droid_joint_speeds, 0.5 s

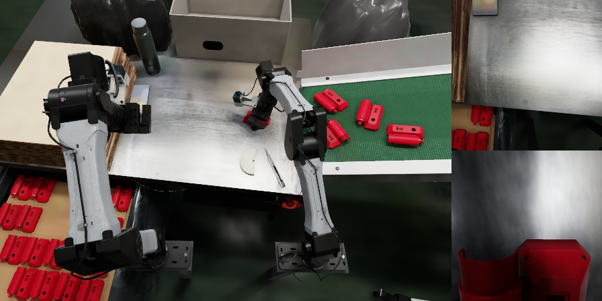R joints 13 149 132 -68 -8 -57, 501 -92 14, 5 15 -99, 94 -35 -1, 95. L joints 12 77 97 -84 6 10, 275 271 318, 46 -1 -89, 0 -100 1, 95. Camera -106 30 889, 47 0 -88, 1 -100 1

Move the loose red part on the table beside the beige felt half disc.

[0.00, 0.00, 0.01, 0.00, -0.01, 0.00, 0.41, 0.00, 0.00, 0.00, 0.00, 0.00, 0.00, 0.00]
